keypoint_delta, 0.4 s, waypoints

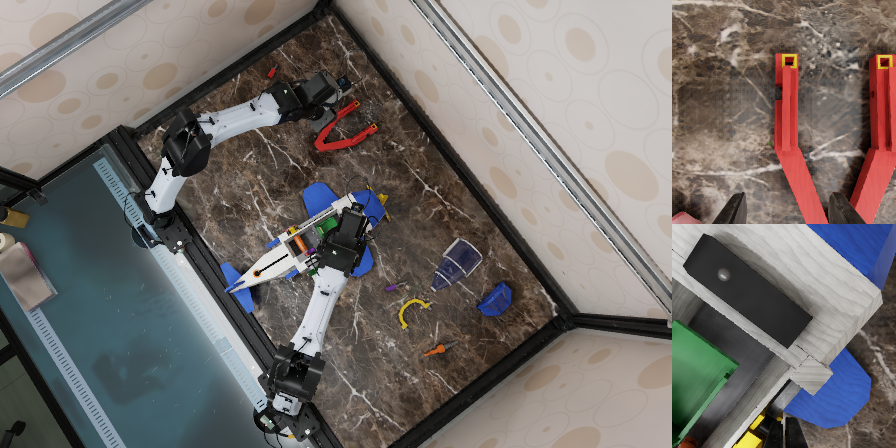R 25 1235 138, 8 97 23, 94 0 -35, 3. L -24 1257 504, 35 90 26, 58 0 -82, 45. Camera 1346, 0 99 15, 100 0 0

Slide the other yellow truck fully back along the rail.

R491501496506498501498498504 L500500500500500500500500500
